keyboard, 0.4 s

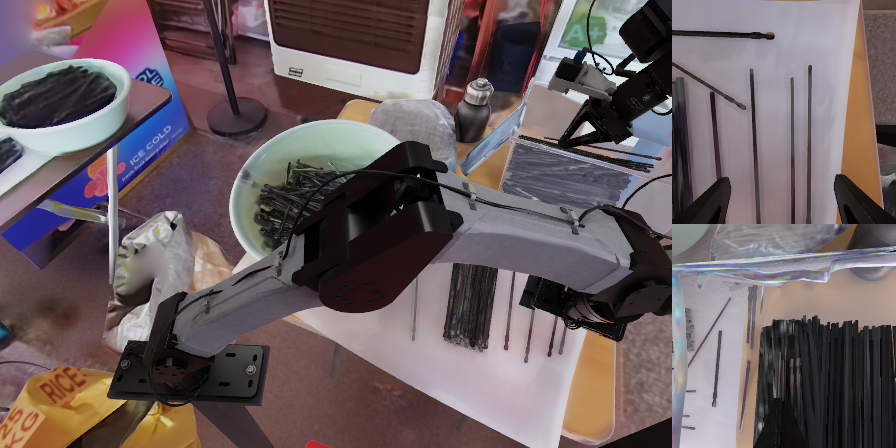R 384 455 545, -54 84 10, 44 17 88, 2. L 316 532 284, 22 87 44, 89 0 -45, 76. Camera 574, -2 78 63, 100 3 0

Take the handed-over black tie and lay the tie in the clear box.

R> a1 s1 x2
